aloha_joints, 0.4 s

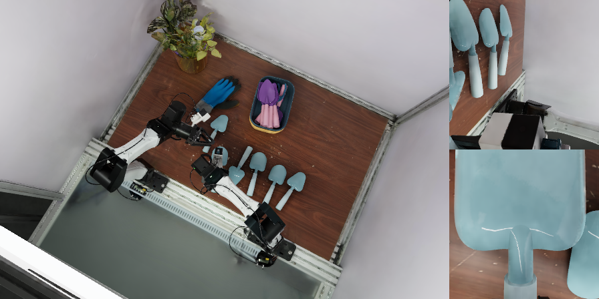R joints 72 103 73 -50 12 52, 144 28 76, 24 8 -97, 32 -95 1, 20. L joints -10 69 35 -9 67 -49, 230 103 184, 10 -96 -27, 4 -26 96, 52. Camera -36 -100 1482, 20 10 -97, 46 -89 0
[-0.180, 1.208, 0.603, -0.165, 1.166, -0.848, 0.56, 1.254, 1.795, 1.272, -0.865, 0.211, 0.900, 0.22]

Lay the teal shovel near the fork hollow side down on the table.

[-0.180, 1.209, 0.603, -0.165, 1.166, -0.848, 0.56, 1.255, 1.850, 1.164, -0.707, 0.208, 0.900, 0.15]
